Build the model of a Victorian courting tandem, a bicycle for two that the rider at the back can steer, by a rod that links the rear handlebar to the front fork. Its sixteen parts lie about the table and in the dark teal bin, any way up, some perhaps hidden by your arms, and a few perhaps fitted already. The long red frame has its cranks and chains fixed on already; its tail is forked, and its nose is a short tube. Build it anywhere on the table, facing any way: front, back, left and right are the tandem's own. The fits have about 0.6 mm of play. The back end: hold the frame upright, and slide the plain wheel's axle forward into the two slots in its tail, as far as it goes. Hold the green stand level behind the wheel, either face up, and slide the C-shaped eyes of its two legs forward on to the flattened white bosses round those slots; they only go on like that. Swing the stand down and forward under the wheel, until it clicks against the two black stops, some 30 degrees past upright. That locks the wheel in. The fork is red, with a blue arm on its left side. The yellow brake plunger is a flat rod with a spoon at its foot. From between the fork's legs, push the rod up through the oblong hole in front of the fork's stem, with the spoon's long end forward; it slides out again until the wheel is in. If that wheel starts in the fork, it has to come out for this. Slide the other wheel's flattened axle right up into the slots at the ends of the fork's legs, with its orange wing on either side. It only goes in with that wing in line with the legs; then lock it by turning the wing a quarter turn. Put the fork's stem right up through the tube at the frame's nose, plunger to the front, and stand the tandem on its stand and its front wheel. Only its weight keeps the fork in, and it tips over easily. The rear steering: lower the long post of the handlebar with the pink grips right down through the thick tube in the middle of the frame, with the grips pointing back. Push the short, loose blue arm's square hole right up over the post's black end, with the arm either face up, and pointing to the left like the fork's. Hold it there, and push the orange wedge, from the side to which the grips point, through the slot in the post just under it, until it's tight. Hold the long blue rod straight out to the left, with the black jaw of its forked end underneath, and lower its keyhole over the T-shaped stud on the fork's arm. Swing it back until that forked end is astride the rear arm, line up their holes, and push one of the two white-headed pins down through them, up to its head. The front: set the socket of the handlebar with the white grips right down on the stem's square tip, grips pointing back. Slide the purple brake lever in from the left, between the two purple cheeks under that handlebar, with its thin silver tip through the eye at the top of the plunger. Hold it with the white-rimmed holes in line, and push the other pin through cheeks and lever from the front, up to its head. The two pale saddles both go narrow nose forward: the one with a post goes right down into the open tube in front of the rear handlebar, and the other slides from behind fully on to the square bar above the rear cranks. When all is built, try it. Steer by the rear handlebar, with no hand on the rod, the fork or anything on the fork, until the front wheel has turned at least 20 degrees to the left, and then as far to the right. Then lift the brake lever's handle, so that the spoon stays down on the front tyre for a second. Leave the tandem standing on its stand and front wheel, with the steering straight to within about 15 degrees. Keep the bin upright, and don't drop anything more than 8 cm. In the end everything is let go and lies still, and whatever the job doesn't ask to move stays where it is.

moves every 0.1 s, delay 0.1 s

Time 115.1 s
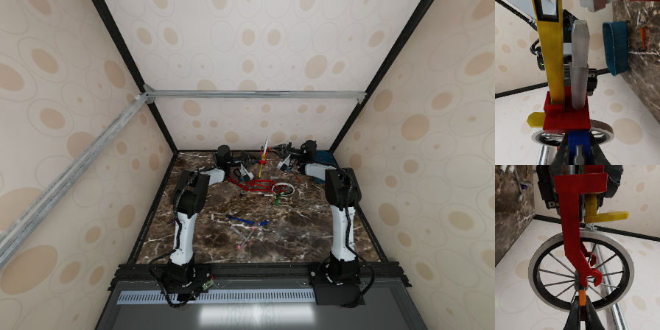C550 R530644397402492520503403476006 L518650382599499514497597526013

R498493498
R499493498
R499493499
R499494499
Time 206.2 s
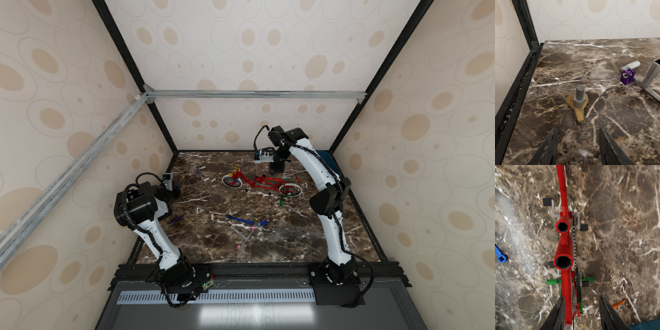C550 R530656366480597509517494598034 L397694376505532595600500495039

L498505516499492500500
L494504516499490500500
L492503515499489500500
L492501511500490501500
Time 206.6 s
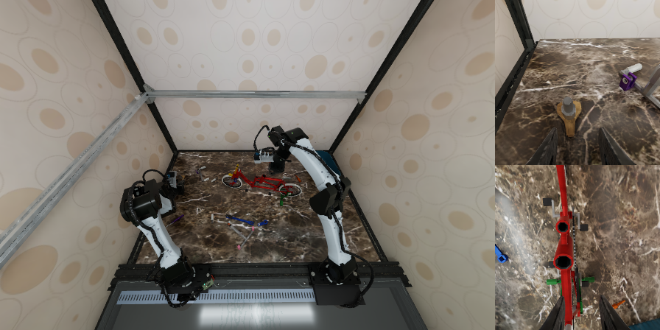C550 R530656366480597509517494598034 L399695380502533594600500498039

L491501508500492501500
L490502506500493501500
L490500508500495501500
L492499509501496501500
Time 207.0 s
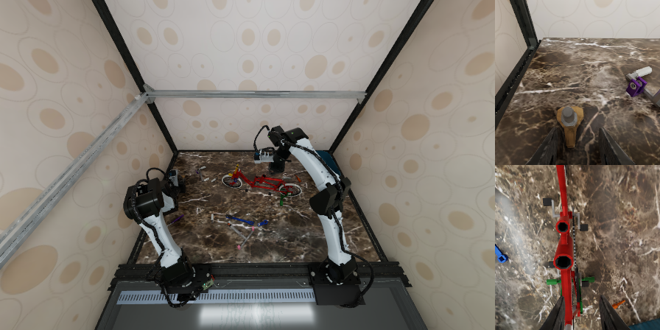C550 R530656366480597509517494598034 L399697383498534594600500502039

L493500509500496501500
L494503508500496500500
L494503505499496500500
L494502502499496500500
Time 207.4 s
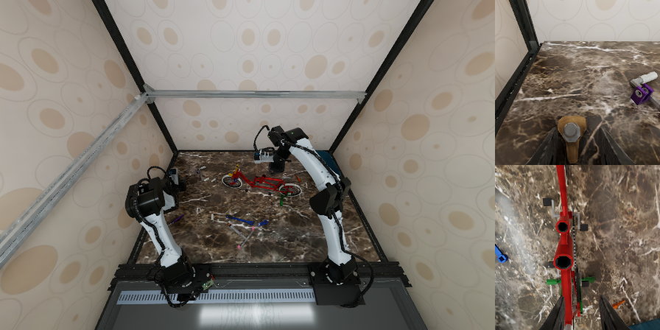C550 R530656366480597509517494598034 L399697386498533594600500502039

L494500500499496500500
L494500500500497501500
L494500500500497501500
L494499500500497501500
L495499500500497501500
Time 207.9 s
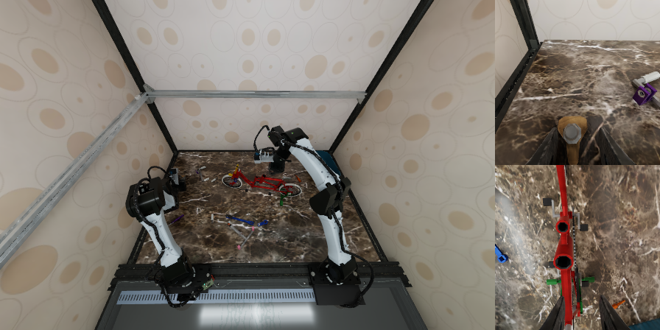C550 R530656366480597509517494598034 L398697386497533594600500503039

L496499500
L497499501
hold
hold
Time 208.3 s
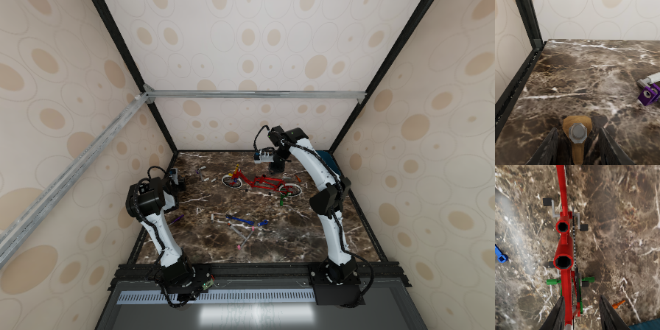C550 R530656366480597509517494598034 L397697386495533594600501505039

hold
hold
hold
L501500500500500499460
L501500500500500499460
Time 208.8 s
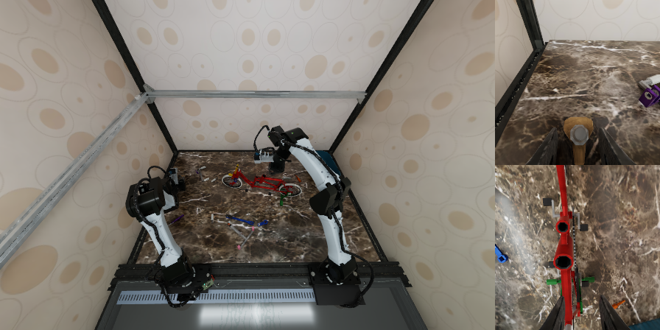C550 R530656366480597509517494598034 L397697386494533594600501506029

L501500500500500500482
L501500500500500500488
L501500500500500500488
L501500500500500500488
L501495500
L500490499
L500484499
L500478499
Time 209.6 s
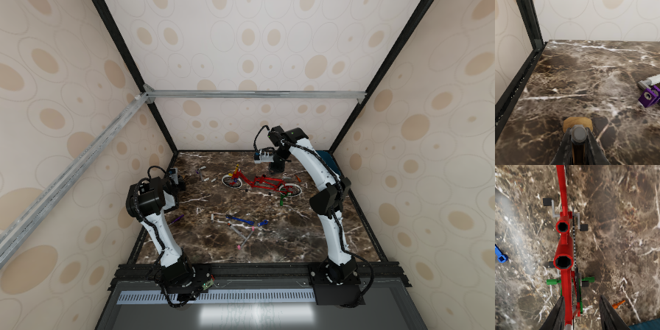C550 R530656366480597509517494598034 L397697386494533594600500506013

L500472499
L500468500
L500473500
L500481500
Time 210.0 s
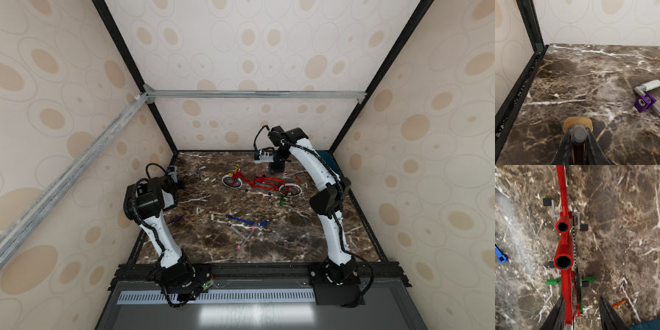C550 R530656366480597509517494598034 L397692386495534594600500506013

L500487499
L500488500
L500486500
L500485500
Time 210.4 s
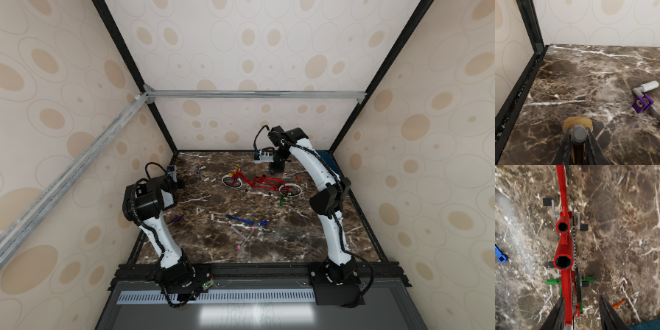C550 R530656366480597509517494598034 L397692386495535593600499506013

L500486500
L500490500
L500497499
L501502499
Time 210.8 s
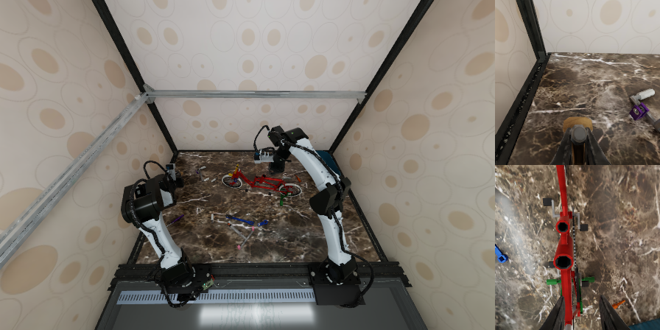C550 R530656366480597509517494598034 L397688387494533594600500506013

L501503499
L500503499
L500502499
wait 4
R496500501501499503500 L503500500498501497490
R492499501502498505500 L507499501497501494490
R487498501503498508500 L513497501495502490490
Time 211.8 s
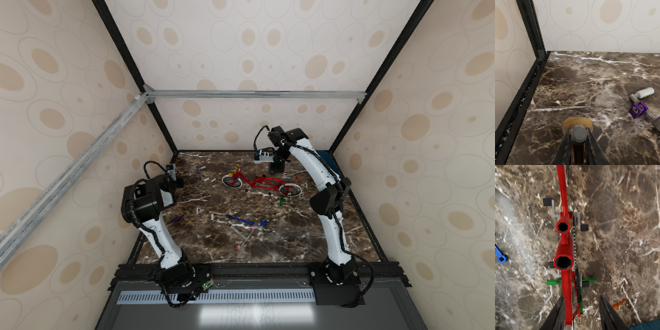C550 R530657366479597509517495598034 L397689386495535594600498506013

R483495502505497511500 L518491502494502488490
R479494502507496514512 L523488502492503485490
R476493502508495516512 L526487501491503483490
R473493501510494518507 L530486499489502480490
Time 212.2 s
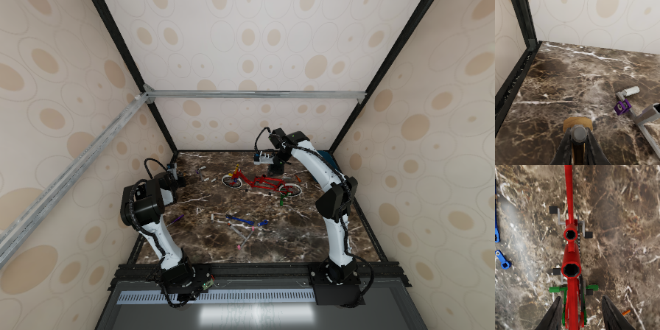C550 R527658364472595510516495598043 L402688385499541591599489506013

R470492499511493520500 L533486496487502477490
R468493495512491522500 L536486492485502476490
R465492494513490524500 L537485489484501475490
R464492494515490525500 L539486484482500475490
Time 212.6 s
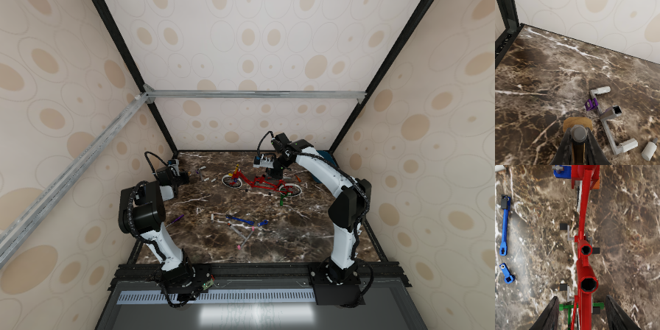C550 R522659359455588513513492599046 L412682384509551585594468509013

R464492495515490525500 L540487480481500475490
R463491495516490526500 L541486476481500475490
R463490496516490526500 L541486474481499475490
R464489495516491526500 L542486472481499474490
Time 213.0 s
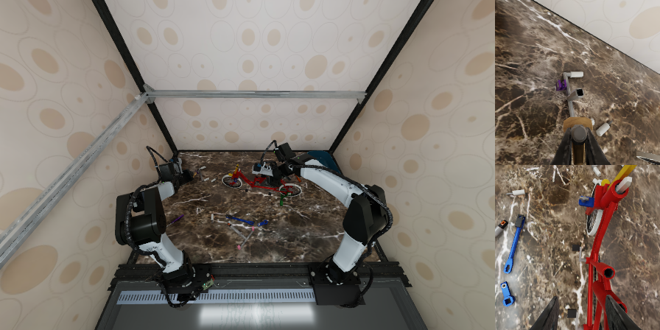C550 R516661354439578516508485599046 L422678379519560578587453516013

R465487495515491526500 L543485472481498474490
R471484500513493521500 L532490479485499480490
R473482500512494521500 L532489478486499480490
R473482498512494521500 L533488477485499479490
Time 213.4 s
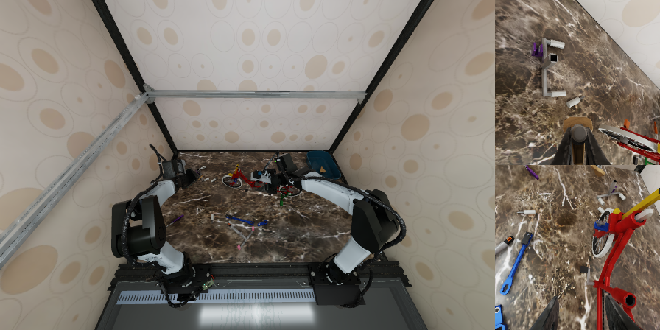C550 R509663350424562519504476597046 L434674371530567568574438528013

R478485496510494517500 L528488481488499483490
R477484494510493518500 L532485479488499482490
R476483493511493520500 L535485477487499480490
R481485494509495516500 L528488482489500483490
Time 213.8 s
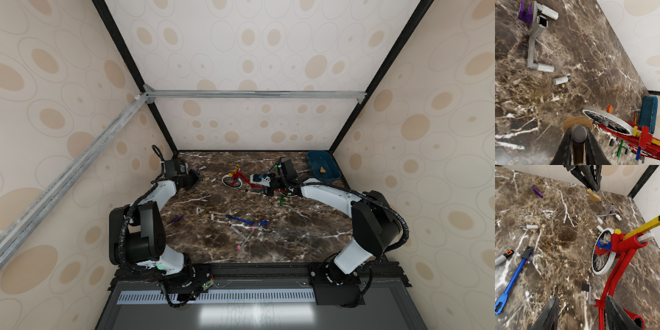C550 R505663347416552518503471596046 L441671366537568563564432536013

R480484492509494517500 L531488480488499481490
R480480492510494518500 L534490477486499479490
R482482487510493519500 L540488473484499476490
R483482484510492519500 L543488470482499474490
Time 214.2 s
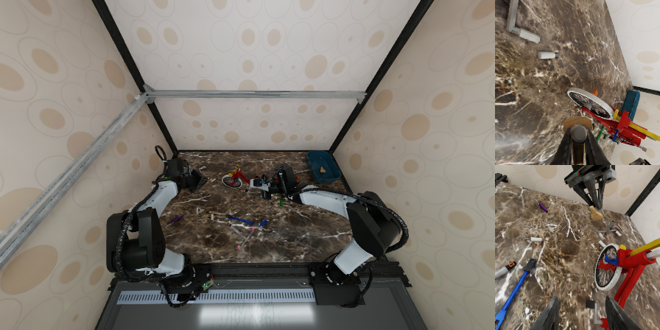C550 R501663342409539516502467594046 L450667361548567557550426544013

R485480484510492518500 L543493468480499473490
R487479485510492517500 L542497468478499473490
R490481485509493515500 L541497468478499473490
R491483485508493514500 L540495469478500473490
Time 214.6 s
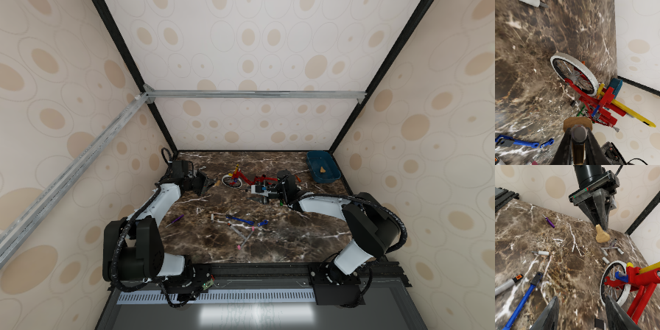C550 R499661337404526511500461592046 L462664354561562549532424557013

R493486486507494512500 L539494468478500473490
R494486487506495511500 L538492469478501474490
R495489492505496509500 L536492470478502475490
R495491496504497507500 L534490473479502476490
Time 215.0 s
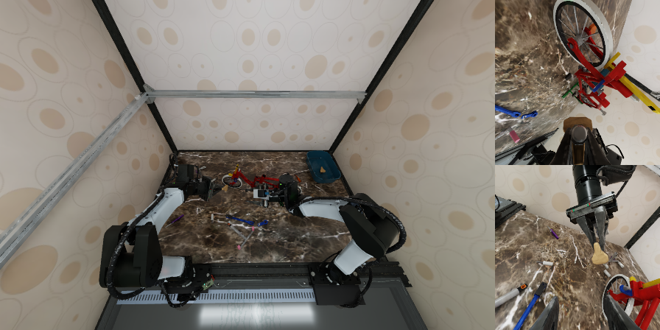C550 R498659332402517507499457590046 L472663346573556539515431571013

R495492499503498505500 L524492480484502482490
R496496500502499503500 L521492481485502484490
R496499500 L519492482486503485490
R496499501 L518493482487503486490
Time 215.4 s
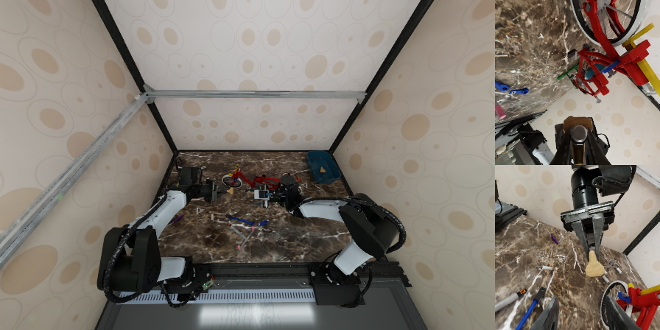C550 R498657332401515507499455590046 L478662342579551533507438578013

R497500501 L516494482488504487490
R498502501 L514494484489504489490
R498504501 L513494485490504490490
R499503501 L512495486491504491490
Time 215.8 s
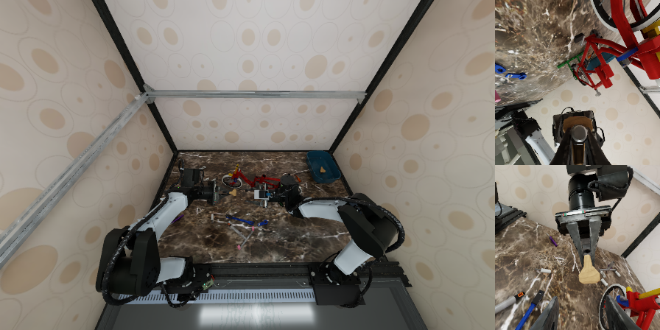C550 R497656332401513506500454589046 L481660338584547528502445584013

R499502501 L511496485491504491490
L510496485491504491490
L510496485491504491490
L509496487492504492490
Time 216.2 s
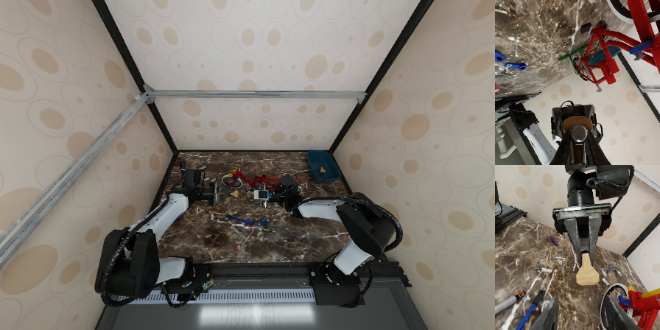C550 R497657332401513506500455589046 L483660336586544526500450586013

L507497490494504494490
L506497491495503495490
L505498492496503495490
L505498492496503495490
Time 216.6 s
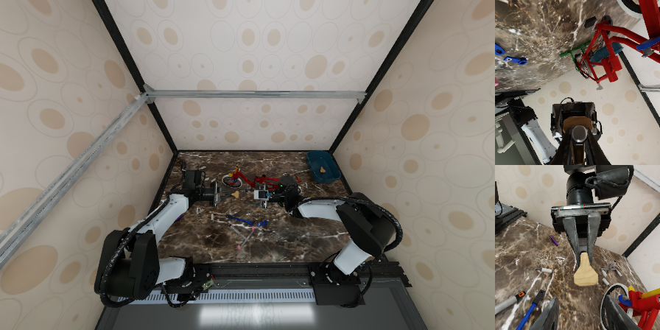C550 R497657332401513506500455589046 L484660335587543525499451587013

L504498492496503496490
L504499493496503497490
L503500495497502498490
L502501496497502499490
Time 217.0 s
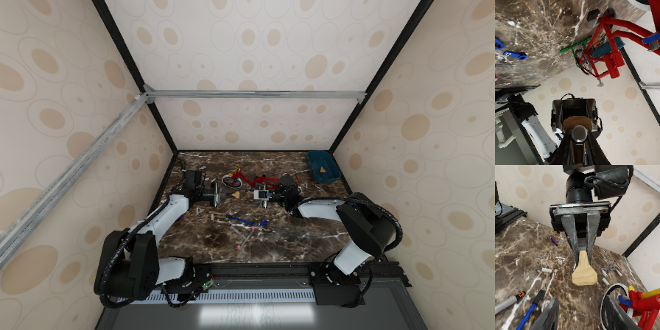C550 R497657332401513506500455589046 L485659334588541523500452588013

L500502498
L500502499
hold
L499501502
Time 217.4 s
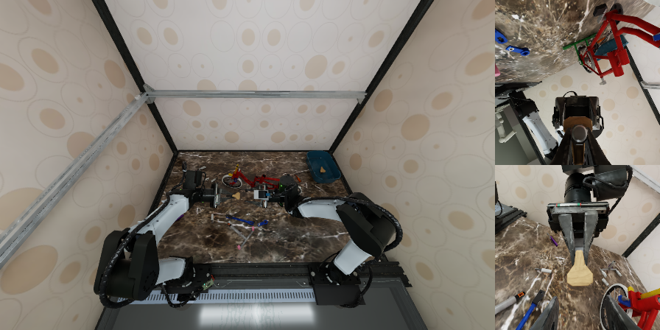C550 R497657332401513506500455589046 L485659333589540520500455589013

L499500503
L499499503
L499498503
L499498502
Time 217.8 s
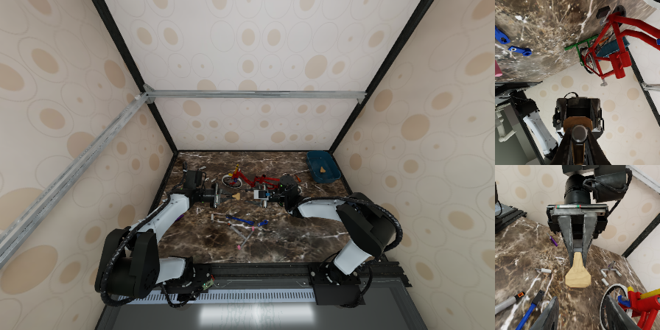C550 R497657332401513506500455589046 L485659333589541520501456590013

L500499502
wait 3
R495501500
R490501500
R486501500500501500500
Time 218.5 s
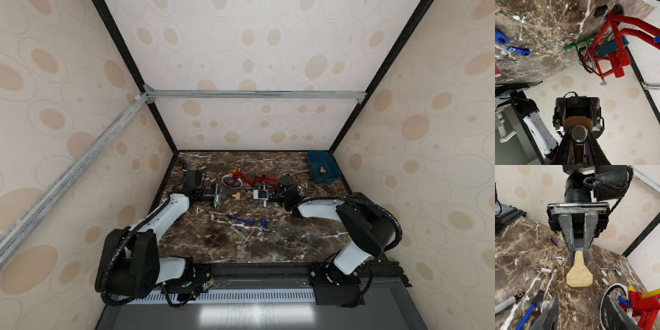C550 R496657332401513506499455589046 L485659333589541520501455589013

R487501501
R491500502
R493499503
R494499502
